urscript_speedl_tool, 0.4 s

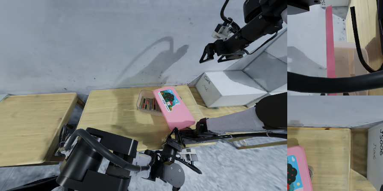R 322 234 379, -7 90 43, 99 2 10, 92. L 161 460 117, 46 4 89, -6 100 -1, 16. Camera 531, 0 81 59, 100 0 0

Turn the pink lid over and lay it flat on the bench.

speedl(in_tool([0.000, 0.000, 0.000, 0.00, 0.00, 0.00]), a=5) # right
rq_move(0) # right
speedl(in_tool([0.000, -0.001, 0.000, 0.00, 0.00, -0.01]), a=5) # left
rq_move(255) # left
